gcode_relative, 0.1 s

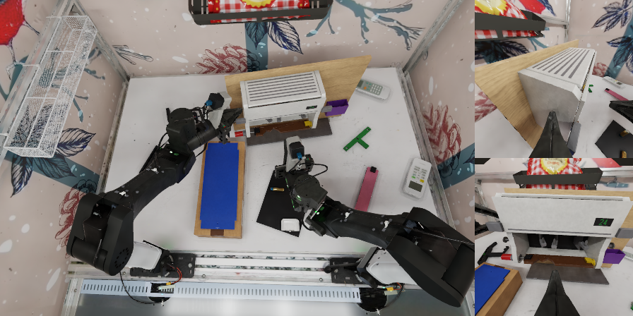R 331 -72 179, 98 21 -6, 21 -98 2, 0. L 410 64 228, 62 -77 -15, -78 -63 -1, 0. Camera 0 5 853, 39 8 -92, 3 -100 -8

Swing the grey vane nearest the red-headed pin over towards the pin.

G4 P0
